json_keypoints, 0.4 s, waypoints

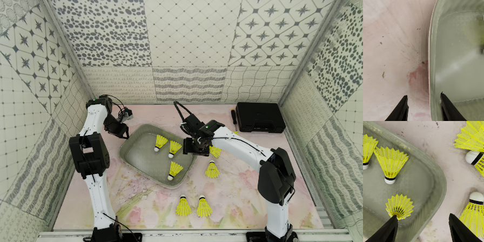R 341 -4 115, 23 19 -95, -1 -98 -19, 66. L 456 341 80, 7 -27 -96, -50 -84 20, 41. Camera -104 49 878, 64 0 -77, -1 -100 0
{"right": {"points": [312.9, -26.6, 229.8, 340.9, 38.0, 123.6, 340.2, -46.5, 106.9]}, "left": {"points": [448.4, 372.4, 195.8, 441.0, 314.7, 86.5, 471.8, 366.5, 74.3]}}

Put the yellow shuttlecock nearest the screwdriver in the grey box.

{"right": {"points": [343.9, -76.8, 238.1, 364.3, -22.4, 127.8, 385.7, -85.7, 121.0]}, "left": {"points": [443.1, 363.8, 216.4, 439.3, 301.0, 109.6, 470.9, 352.9, 96.1]}}
